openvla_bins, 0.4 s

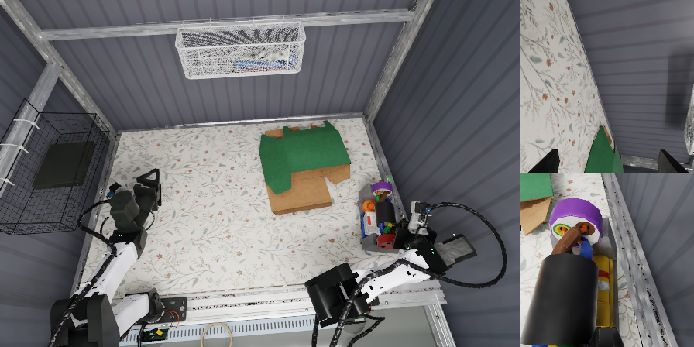R 437 153 832, 12 -38 92, 99 8 -10, 8. L -341 19 898, 11 -70 71, 19 -68 -71, 72. Camera 962, -1 -51 -86

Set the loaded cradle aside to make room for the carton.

128 133 138 128 127 127 0 128 128 128 128 128 128 196
